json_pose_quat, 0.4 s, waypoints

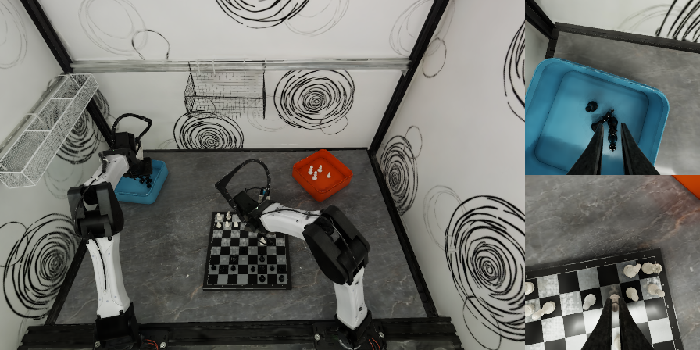R 348 -70 49, 49 -10 -87, -19 -98 1, 8. L 588 400 65, 51 8 -86, 16 -99 0, 23. Camera -135 -55 896, 64 -2 -77, -2 -100 0
{"right": {"position": [0.348, -0.070, 0.049], "rotation": [0.027, 0.962, -0.091, 0.255], "gripper": 0.008}, "left": {"position": [0.588, 0.400, 0.065], "rotation": [0.020, -0.960, -0.076, -0.268], "gripper": 0.023}}

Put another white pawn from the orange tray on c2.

{"right": {"position": [0.351, -0.067, 0.041], "rotation": [0.023, 0.961, -0.092, 0.259], "gripper": 0.004}, "left": {"position": [0.582, 0.398, 0.048], "rotation": [0.017, -0.963, -0.075, -0.257]}}
